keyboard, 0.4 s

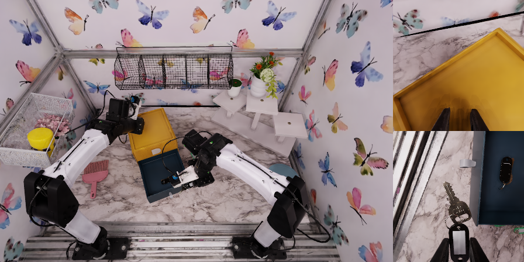R -8 707 311, -28 96 -7, -41 -6 91, 21. L -251 657 567, 18 69 70, 97 1 -25, 21. Camera 893, 0 78 62, 100 0 0

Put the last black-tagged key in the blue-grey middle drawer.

R> a37 w27 i1 q1 j1 x2 L> x1
